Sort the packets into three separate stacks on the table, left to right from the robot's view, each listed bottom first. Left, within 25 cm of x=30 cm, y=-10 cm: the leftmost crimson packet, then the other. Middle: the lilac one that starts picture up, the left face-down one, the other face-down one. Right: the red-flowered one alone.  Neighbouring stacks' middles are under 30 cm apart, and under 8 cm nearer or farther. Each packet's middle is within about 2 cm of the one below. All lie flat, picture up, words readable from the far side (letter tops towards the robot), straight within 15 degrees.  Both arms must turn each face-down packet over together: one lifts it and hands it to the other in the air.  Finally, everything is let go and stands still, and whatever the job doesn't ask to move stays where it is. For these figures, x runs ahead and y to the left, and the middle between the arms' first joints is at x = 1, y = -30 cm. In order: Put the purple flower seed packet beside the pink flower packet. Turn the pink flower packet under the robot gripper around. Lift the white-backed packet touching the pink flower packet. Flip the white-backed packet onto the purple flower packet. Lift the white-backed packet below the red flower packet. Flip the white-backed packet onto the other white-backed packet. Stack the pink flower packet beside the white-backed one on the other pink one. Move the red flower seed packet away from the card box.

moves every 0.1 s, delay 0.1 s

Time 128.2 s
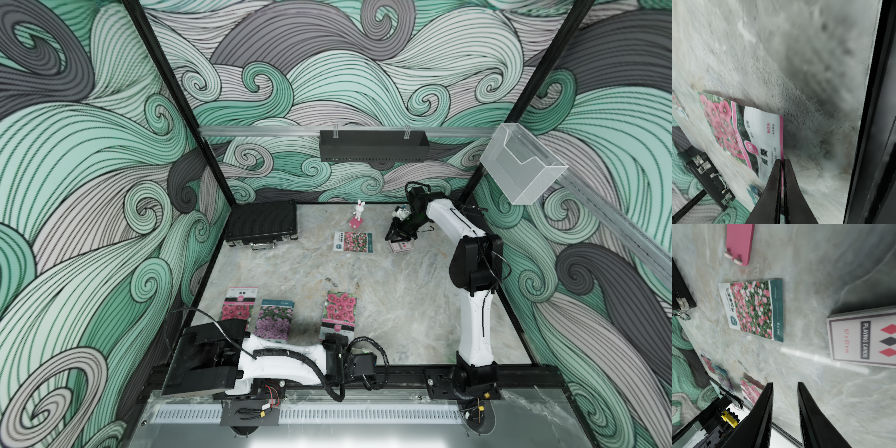C550 R550677377450586501586550497022 L500694288504586551485551415002

L503496501
hold
hold
hold
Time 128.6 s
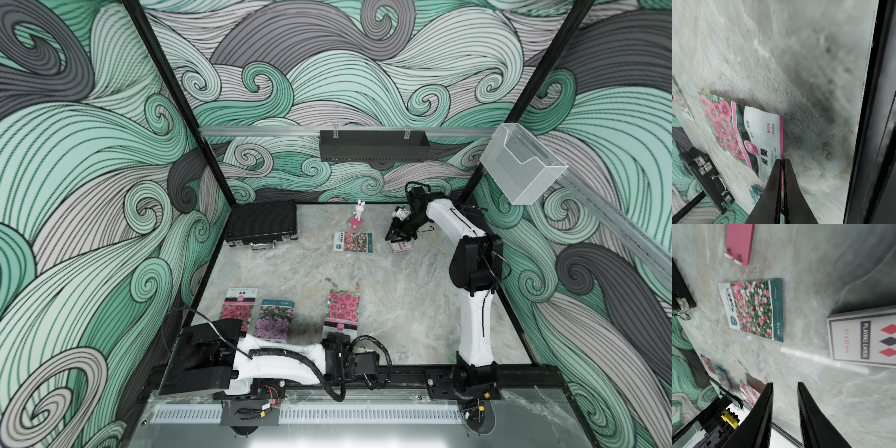C550 R550677377450586501586550497022 L502692289507586551486552415002

hold
L499499500500497500500
L498497500500493500500
L497494500501488501500
L497492501501484501500
L493492502501479502500
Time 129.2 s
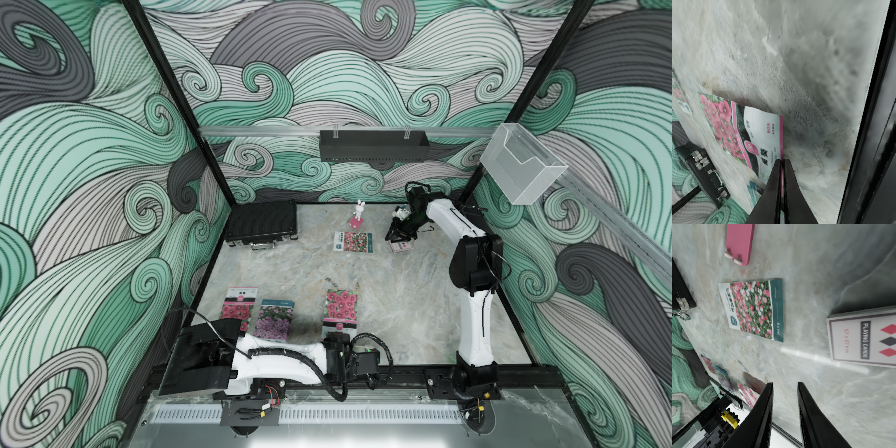C550 R550677377450586501586550497022 L502690289505586551494552415002

L488494503501476503500
L485494504501473504500
L485494504502472504500
L483495507502471504500
